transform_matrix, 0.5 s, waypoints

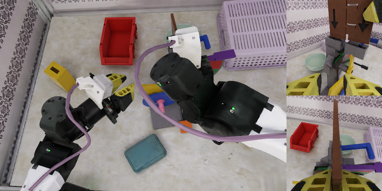R 318 15 334, 85 17 -50, 20 -98 1, 6. L 282 147 280, 72 -69 -9, -69 -72 2, 26. Camera -2 15 853, 40 14 -91, 6 -99 -13
right matrix: 0.483 0.200 0.852 0.318 0.112 -0.980 0.167 0.015 0.868 0.015 -0.496 0.334; gripper: 0.006
left matrix: 0.079 -0.693 0.717 0.282 -0.051 -0.721 -0.691 0.147 0.996 0.018 -0.092 0.280; gripper: 0.026

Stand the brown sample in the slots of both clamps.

right matrix: 0.473 0.209 0.856 0.319 0.115 -0.978 0.175 0.017 0.873 0.015 -0.487 0.328; gripper: 0.000
